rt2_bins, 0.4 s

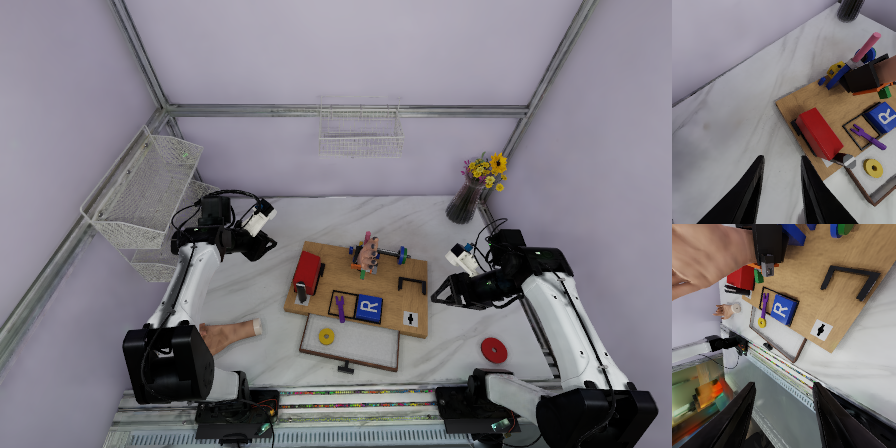R 186 -203 221, 10 63 -77, 13 -78 -62, 56. L 370 243 218, 52 -49 -70, -68 -74 1, 38. Camera -119 71 883, 63 -2 -77, -2 -100 1

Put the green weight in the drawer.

0 161 120 117 145 154 79 104 128 128 128 128 128 128 157
